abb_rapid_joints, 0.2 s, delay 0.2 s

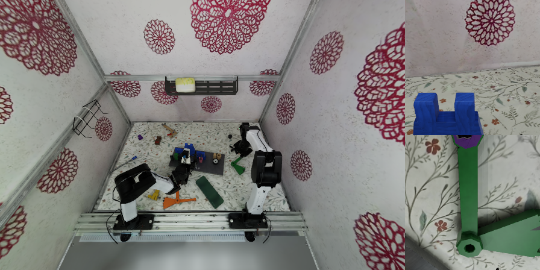R joints -2 109 88 -69 -4 50, 359 -307 102, 1 5 -100, -79 -62 -4, 30. L joints -55 109 40 71 -46 0, 348 11 159, 98 -19 -1, -19 -98 -1, 61. Camera -118 -61 887, 64 -1 -77, -1 -100 0
T_ROB_R: MoveAbsJ [-1.9,108.8,88.4,-69.4,-3.7,50.2], vmax, fine, tool0;
T_ROB_R: g_MoveTo 29.6;
T_ROB_L: MoveAbsJ [-54.7,109.0,39.7,70.8,-45.6,0.2], vmax, fine, tool0;
T_ROB_L: g_MoveTo 60.8;

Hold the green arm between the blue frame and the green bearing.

T_ROB_R: MoveAbsJ [-0.1,110.6,80.1,-59.9,-2.0,51.3], vmax, fine, tool0;
T_ROB_R: g_MoveTo 30.5;
T_ROB_L: g_MoveTo 59.8;
